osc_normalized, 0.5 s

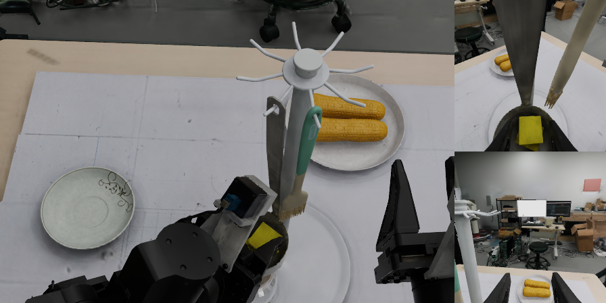R 214 -183 348, 98 11 19, 11 -99 0, 46. L 227 -44 182, 69 -59 -42, -65 -76 0, 41. Camera -74 -21 818, 54 3 -84, 5 -100 0

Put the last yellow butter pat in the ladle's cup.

[0.000, 0.000, 0.000, 0.000, 0.000, 0.000, 0.03, -0.216, 0.191, 0.197, 0.000, -0.010, 0.001, 0.14]
